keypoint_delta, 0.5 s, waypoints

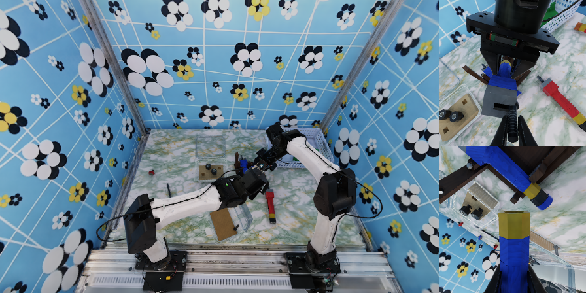R 157 728 468, -57 82 -6, 62 39 -68, 26. L 127 678 386, 37 63 68, 77 20 -60, 9. Camera 896, 0 77 64, 100 0 0

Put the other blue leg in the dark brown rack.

R500500500516509480485489515 L494492508487496512500499501
